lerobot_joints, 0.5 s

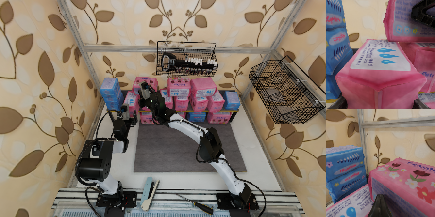R joints 49 142 132 10 10 0, 498 215 290, 78 62 -1, 62 -78 0, 0. L joints -2 93 31 62 2 0, 444 278 192, 100 -8 0, -8 -100 0, 66. Camera -123 69 882, 64 1 -77, 1 -100 0
{"right_j1.pos": 48.6, "right_j2.pos": 142.4, "right_j3.pos": 132.3, "right_j4.pos": 9.9, "right_j5.pos": 10.3, "right_j6.pos": -0.3, "right_grip.pos": 0, "left_j1.pos": -2.2, "left_j2.pos": 93.0, "left_j3.pos": 31.0, "left_j4.pos": 62.2, "left_j5.pos": 2.1, "left_j6.pos": -0.3, "left_grip.pos": 72}

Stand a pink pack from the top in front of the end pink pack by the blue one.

{"right_j1.pos": 48.6, "right_j2.pos": 142.4, "right_j3.pos": 132.3, "right_j4.pos": 9.9, "right_j5.pos": 10.3, "right_j6.pos": -0.3, "right_grip.pos": 0, "left_j1.pos": -2.0, "left_j2.pos": 78.2, "left_j3.pos": 18.0, "left_j4.pos": 60.1, "left_j5.pos": 2.4, "left_j6.pos": -0.3, "left_grip.pos": 28}
